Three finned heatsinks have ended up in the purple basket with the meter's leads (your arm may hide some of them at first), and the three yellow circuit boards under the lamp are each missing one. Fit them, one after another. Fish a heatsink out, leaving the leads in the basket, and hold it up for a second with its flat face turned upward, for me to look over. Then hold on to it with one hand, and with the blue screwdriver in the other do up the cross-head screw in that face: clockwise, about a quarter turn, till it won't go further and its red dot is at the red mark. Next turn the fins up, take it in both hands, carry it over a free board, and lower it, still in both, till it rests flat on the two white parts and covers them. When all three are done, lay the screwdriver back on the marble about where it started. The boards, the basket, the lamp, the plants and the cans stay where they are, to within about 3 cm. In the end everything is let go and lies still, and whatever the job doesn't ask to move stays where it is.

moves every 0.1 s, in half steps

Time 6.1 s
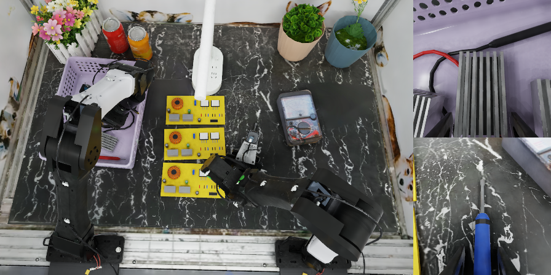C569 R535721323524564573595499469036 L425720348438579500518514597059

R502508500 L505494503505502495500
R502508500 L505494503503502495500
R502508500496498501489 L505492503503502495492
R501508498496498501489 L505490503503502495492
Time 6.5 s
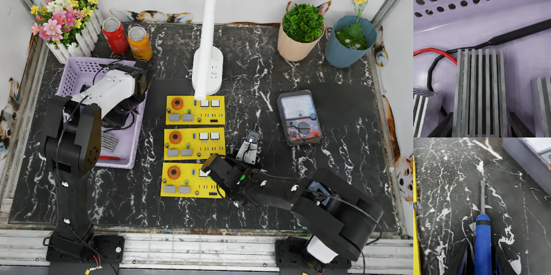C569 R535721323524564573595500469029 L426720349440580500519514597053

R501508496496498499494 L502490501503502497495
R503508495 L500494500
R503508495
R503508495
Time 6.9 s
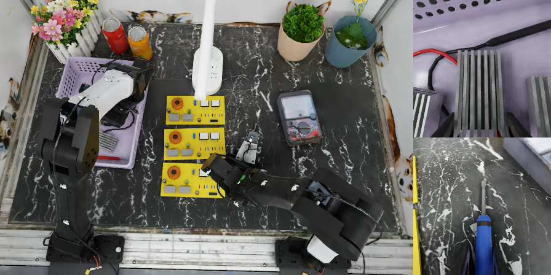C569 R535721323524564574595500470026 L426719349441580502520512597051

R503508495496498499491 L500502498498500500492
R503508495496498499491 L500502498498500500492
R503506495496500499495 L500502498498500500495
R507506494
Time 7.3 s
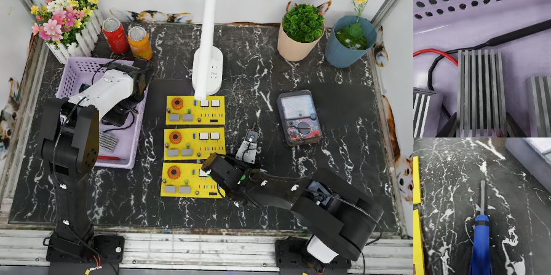C569 R534721324522564574595501470018 L426719349441580502520512597045

R507506494
R507506494
R507506494495500497483 L500502498498500500460
R507506494495500497483 L500502498498500500460
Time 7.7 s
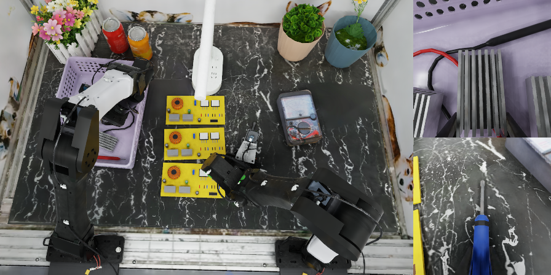C569 R534721324522564574595501470017 L426719349441580502520512597044

R507506494497500497484 L500502498498500500460
R507504494497500497484
R507504494497500497484
R507506494
R507506494
R507506494
R507504494
R507504494
R507504494
R507504494
R507504494
R507504494
R507504494
R507504494
R507504494
R507504494
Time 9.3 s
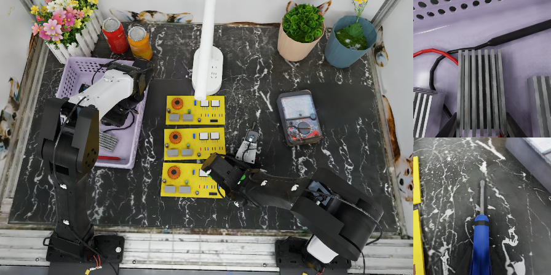C569 R534721324522564574595501470017 L426719348441580502520513597044

R505500497498500499490 L501490506504500499490
R503494497500500500490 L502480508508500498490
R502484500501500504490 L503454514516500496490
R496474501504500507490 L506428517521500495490
R487454505506498509490 L522396513534500486490
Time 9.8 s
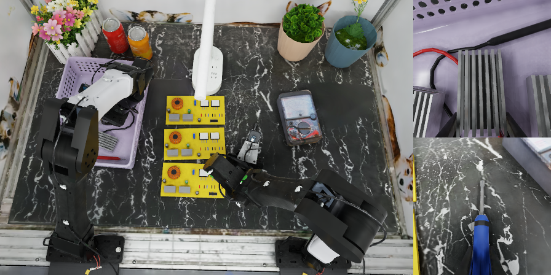C569 R535721323523565572595500470017 L427717349442581503520511597044

R476436510510496508490 L535368510544500477490
R465414510515488505490 L545362499551502471490
R455390511523482501490 L548378486552502469490
R446376513529476499490 L553406479550502468490
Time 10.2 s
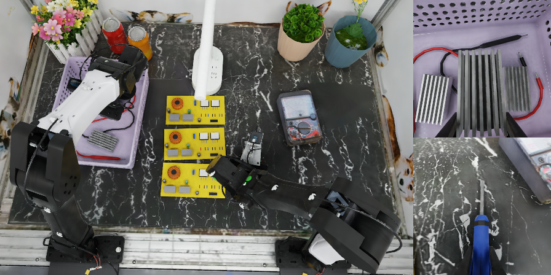C569 R537717319522568570597493476017 L432699347453586520521489597044

R441372512533472498490 L554420483551502465490
R447374511534472496490 L555422489555502464490
R455376511535474494490 L553418491559502461490
R457376508535474494490 L554412493561502461490
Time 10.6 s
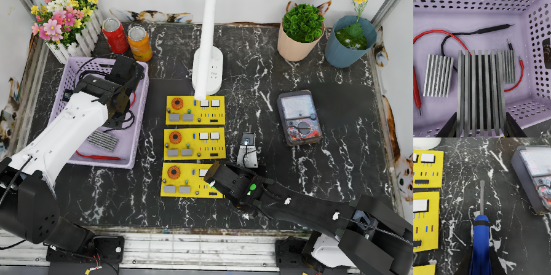C569 R533708315515566574599485493017 L438690341466587537520469593044

R459374508535474494490 L554410495562502458490
R460372505535474494490 L553410498562502458490
R460370505536474496490 L553410498562502456490
R458366504536476497490 L551406498562502456490
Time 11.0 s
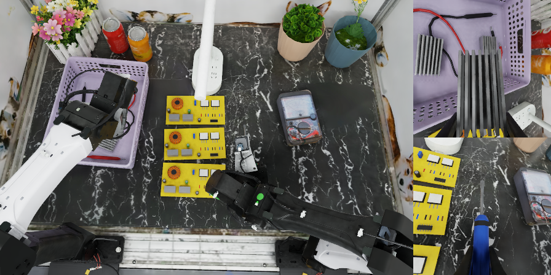C569 R531700311509562578596475509017 L444681336481581556516447583044

R457364502537476499490 L551400498561502455490
R459362502537476499490 L551396498563504454490
R463362499537476499490 L549392499563504452490
R464362496535476500490 L547390497565504452490
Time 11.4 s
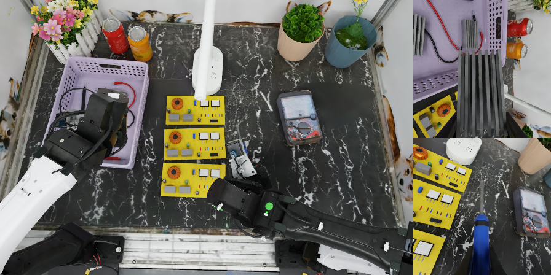C569 R529691308501559581591465524017 L449671332495569572508429570044

R464360494535476502490 L547384497564502450490
R468362493533476502490 L544380496564502450490
R471362492533476502490 L540374495566502447490
R473364490534476504490 L533370492566500447490
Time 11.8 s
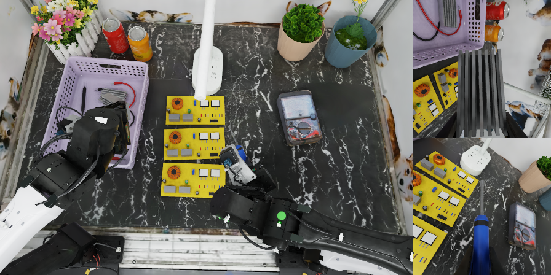C569 R527682304493556583582456537017 L455662328509553584498416554044

R474366488532476505490 L530366489565500445490
R476366487532476505490 L527362485565500443490
R476366487532476505490 L522360482564500441490
R478366485530476507490 L517358477564500440490
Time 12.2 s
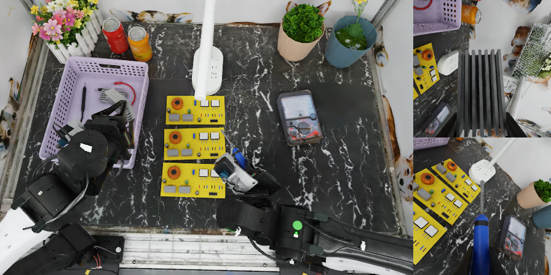C569 R525673300484553583569446548017 L460652324520533592485408536044

R482368484530476507490 L512356472563502436490
R484368483531478509490 L507354468562502434490
R486368483529478510490 L501352463559502430490
R488370482529478510490 L496350458557504429490
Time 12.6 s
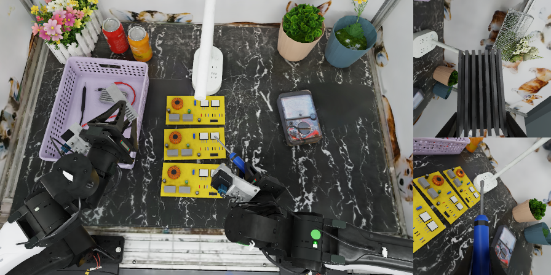C569 R524665295475551582555438555017 L463641319528510595469407519044

R490370482527478510490 L489350455557504427490
R491372481528476512490 L482354451554506423490
R493372481526476512490 L477356448551508422490
R493374481524476513490 L470356443549508420490
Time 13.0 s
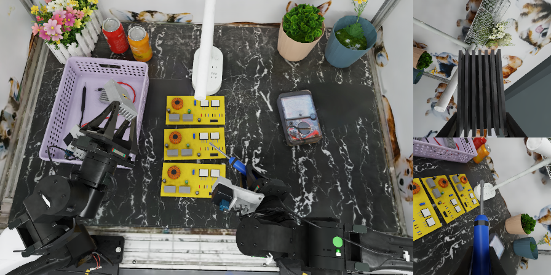C569 R524657291467549581540430559017 L464629314531487594449414505044

R493376479524476513490 L463354441548510419490
R493382479522476513490 L456362438546512419490
R495386479520476514490 L450366438544512419490
R496392482516480517490 L443368435544514418490
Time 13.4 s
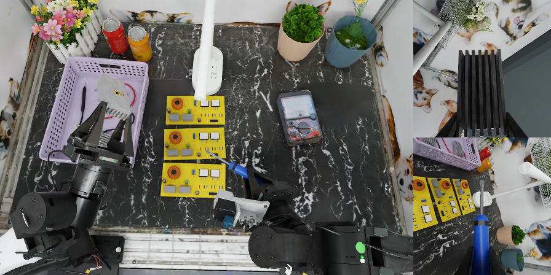C569 R523649287460548578525424560017 L464617308530466589429429497044

R496398484515482521490 L439370432542516418490
R496410493512490526490 L437378433541516420490
R495420497511496528490 L437384433541518420490
R494422499508500533490 L433392434539518423490
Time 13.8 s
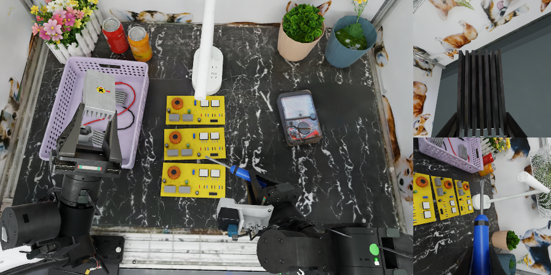C569 R524647286457549576516421560017 L461605302524448582413451495044

R492422502506502535490 L429398435538518425490
R492420502507502537490 L430414441532514437490
R490420502507502537490 L429420443531514441490
R490428502506502535490 L430426447530512445490
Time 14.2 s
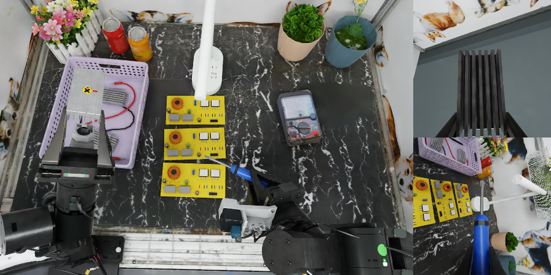C569 R524643285454547576519422560017 L459598298517437576405469496044

R491444504507504529490 L430428449529512448490
R489464505505504521490 L435432450528512452490
R491478504503504514490 L440438455525510459490
R490488502500502508490 L440442457524510461490
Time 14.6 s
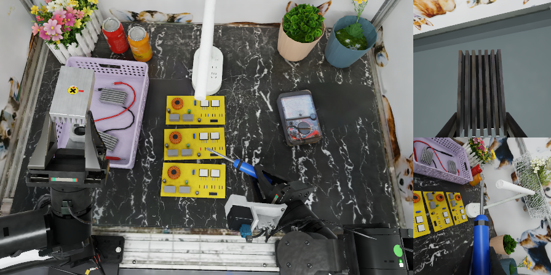C569 R524637286451539578528423557017 L456594295511432573402481498044

R492494500 L445446458524508463490
R494498499 L447448457525510465490
L449450457525510465490
R500504500 L449452457523510468490
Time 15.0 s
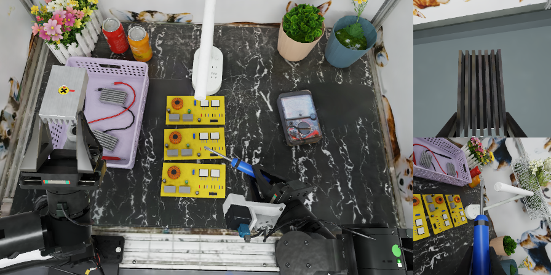C569 R523636286450539578529423557017 L454592294508430571401488499044

L451454460524508470490
L454460464521506475490
L457464467520506479490
L460466469520506481490
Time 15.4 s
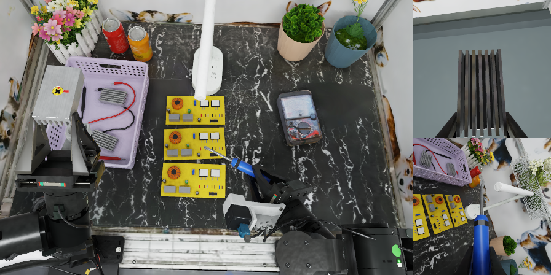C569 R523636286450539578529423557017 L454590293506428570400491499044

L460466469520506481490
L460466469520506481490
L462468470518506481490
L470474476515504484490
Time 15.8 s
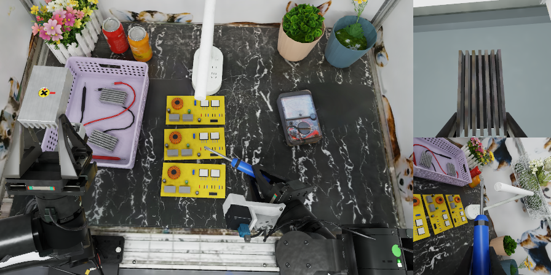C569 R523636286450539578530423557017 L450587290502425566400497500044

L482484484510504489490
L496496493
L504502499
L507504502
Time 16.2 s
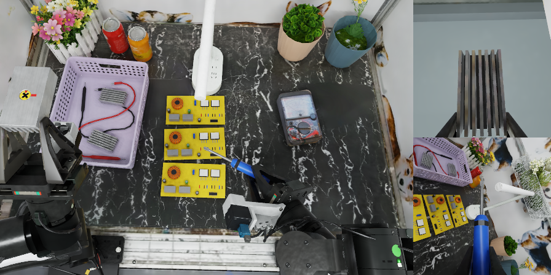C569 R523637286450539577529424558017 L447585288499422562400502501044

L507506504
L507506504
L507506504
L507506502
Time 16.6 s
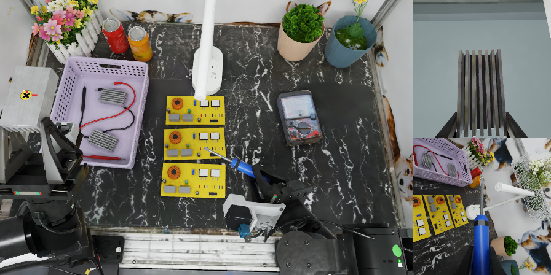C569 R523637286450539577530424558017 L447585289500422562400502502044

L507504502
L505504503
L503504503
L503504503
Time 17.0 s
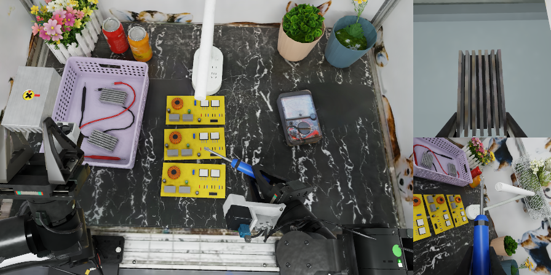C569 R523637286450539577529424558017 L448586289500422562400501502044

L500504502
L500504502
L500504502
L500504502
L500504502
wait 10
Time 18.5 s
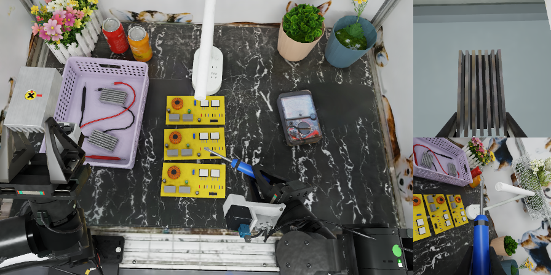C569 R523637286450539577529424558017 L448586289501422563400501502044

hold
L512508499503500512490
L524518496505500521490
L541532492510502535490
L553536487517504545490
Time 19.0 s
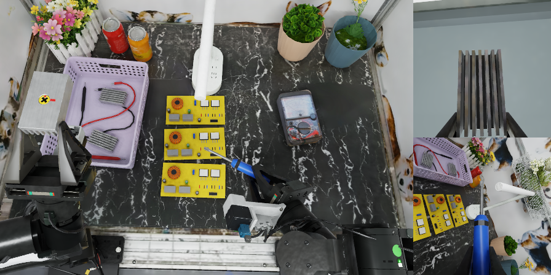C569 R523637286450539577529424558017 L451591289508423563400491501044

L562538485521506553490
L570540481521508555490
L572542481521512555490
L573548480522512556490
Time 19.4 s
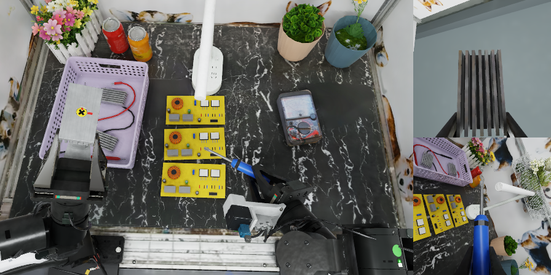C569 R523637286450539577529424558017 L460599289530424558407464500044

L566552484522512556490
L564552483521514555490
L560554484519516553490
L556556485519518553490
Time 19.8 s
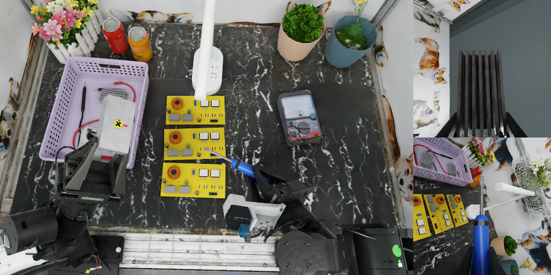C569 R523637286450539577529424558016 L469608289553432551421438499044

L550558486519518553490
L544558485516518552490
L541558482516518552490
L537558481518518551490
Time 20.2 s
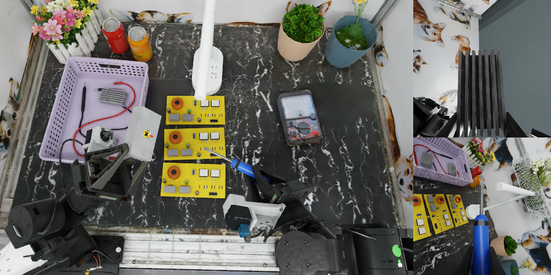C569 R523637286450539577529424558016 L476619289573448544442418501044

L529560485520516551490
L523558486520516549490
L517554486522516548490
L513550485524518548490
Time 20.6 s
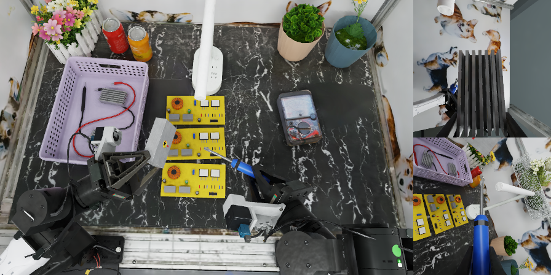C569 R523637286450539577529424558016 L480633291588471537468405502044

R489506498 L507544488525518545490
R483510498 L504532489526518539490
R481510498 L501514487525516529490
R473510498 L499504488526514523490
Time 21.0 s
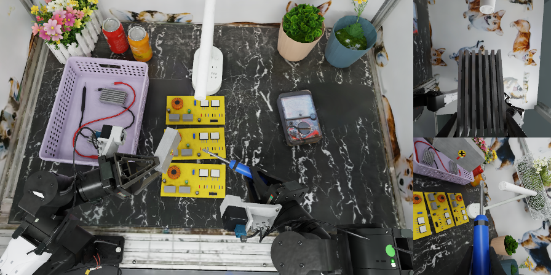C569 R522639286451540577527423558016 L481645291595491529490400501044

R469508499 L496496491527512516490
R468506497501500506490 L495488495526508512490
R473502498502500508490 L495482497525506509490
R477498497502500508490 L497470497523504503490
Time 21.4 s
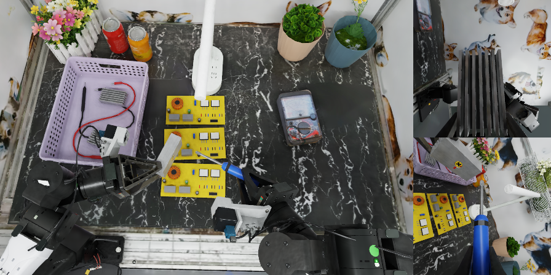C569 R519642285451541577527423558016 L481650291597500524500400500044

R477496497502502508490 L495462497522500499490
R477498497502502508490 L496456499521498495490
R475500498501502506490 L496454501521498493490
R477502499501502506490 L496452501521498493490
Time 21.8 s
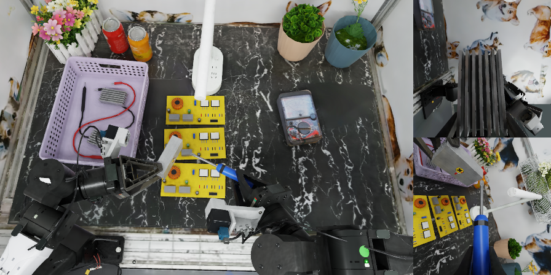C569 R516643285451541577527423558016 L481650290597501522501400499044

R484496500501502506490 L494452501521496493490
R488494501504502507490 L497456503519496493490
R492492500503502505490 L497468503515498494490
R494492501503502505490 L497480503511498495490
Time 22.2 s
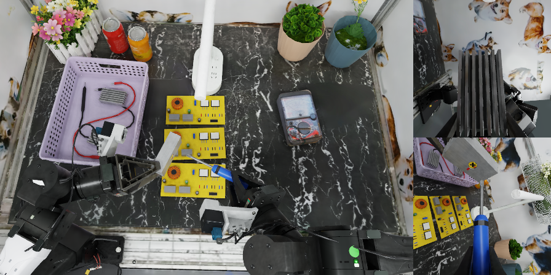C569 R515644285451541577526423558016 L481645290597497523499400492044

R494488501501502506490 L499492502506498499490
R494488501501502506490
R496490501
R496492501
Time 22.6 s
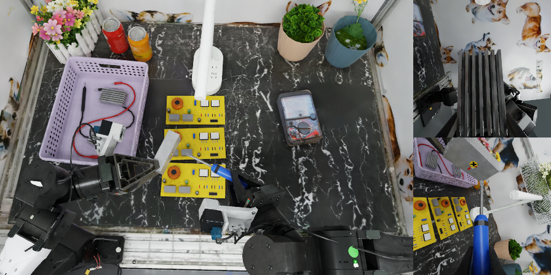C569 R514644285451540578528423557016 L481645290597496523498401489044

R498492500
R498494499
R500496498
R500494498
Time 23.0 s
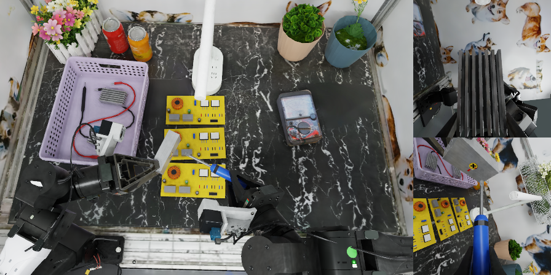C569 R514644285451539578528423557016 L481645290597496523498401489044

R502494500
R502494501
R502496501
hold
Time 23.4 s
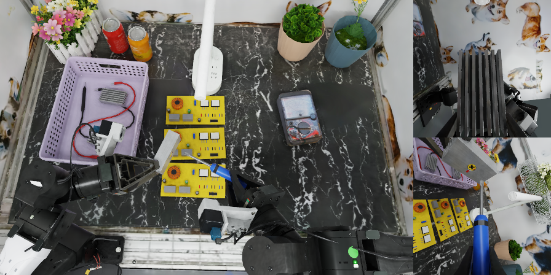C569 R514643285451539578529423557016 L481644290597496523498401489044

hold
hold
hold
hold
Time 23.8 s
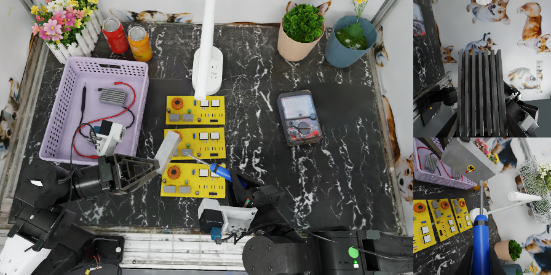C569 R514643285451539578529423557016 L481645290597496523499401490044

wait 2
R491502504500492500490
R483504508500488500490
R478506511500486500490
R476512504500486498490
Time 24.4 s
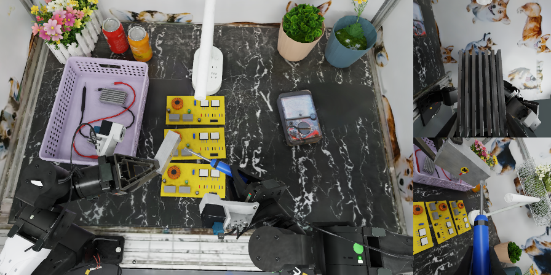C569 R514641287449538577529423557016 L481645290597496523499401490044

R472520496501488496490
R470522493499490496490
R472524494499494496490
R474526496499494496490
